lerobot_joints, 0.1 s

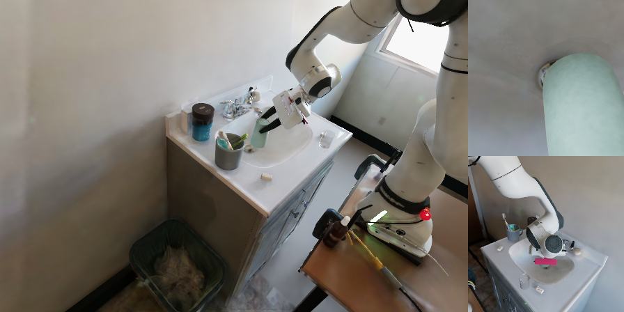R joints 24 21 -36 -139 96 135 87, 516 -25 2, 45 48 -75, -70 71 4, 61. Camera 117 742 579, 41 -63 -66, -75 -65 15
{"j1.pos": 23.8, "j2.pos": 21.5, "j3.pos": -35.7, "j4.pos": -138.8, "j5.pos": 96.3, "j6.pos": 135.2, "j7.pos": 87.0, "grip.pos": 67}

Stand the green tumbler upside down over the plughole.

{"j1.pos": 24.6, "j2.pos": 24.4, "j3.pos": -34.2, "j4.pos": -136.7, "j5.pos": 100.6, "j6.pos": 137.5, "j7.pos": 85.3, "grip.pos": 60}
